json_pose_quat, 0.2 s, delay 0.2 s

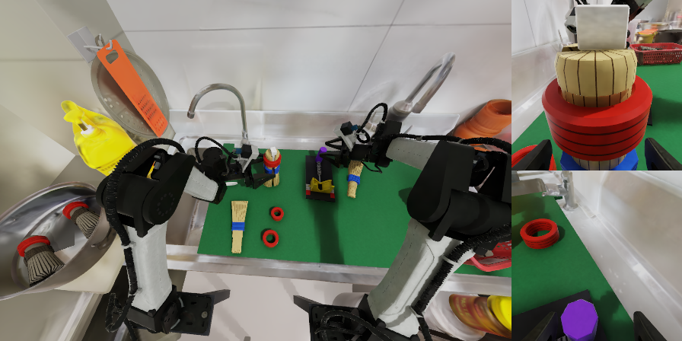R 511 -222 71, 44 81 -39, 88 -47 3, 60. L 404 -11 97, 23 -97 -1, -97 -23 -2, 73. Camera 78 -2 556, 55 7 -83, 7 -100 -3
{"right": {"position": [0.511, -0.222, 0.071], "rotation": [0.275, -0.709, -0.438, -0.480], "gripper": 0.060}, "left": {"position": [0.404, -0.011, 0.097], "rotation": [0.431, 0.553, -0.449, 0.555], "gripper": 0.073}}

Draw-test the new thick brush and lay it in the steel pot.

{"right": {"position": [0.506, -0.214, 0.059], "rotation": [0.280, -0.722, -0.434, -0.461]}, "left": {"position": [0.406, -0.016, 0.094], "rotation": [0.433, 0.562, -0.443, 0.548], "gripper": 0.072}}
